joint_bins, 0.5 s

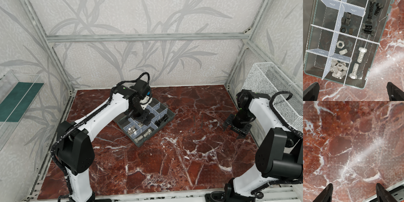R joints -15 91 75 -74 0 30, 266 -373 123, -1 2 -100, -70 -71 0, 59. L joints -35 107 99 -64 0 0, 352 68 163, 26 -17 -95, -55 -84 0, 92. Camera -120 36 816, 67 -3 -74, -5 -100 0

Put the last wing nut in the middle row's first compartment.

128 128 128 128 128 128 165 128 128 128 128 128 129 254
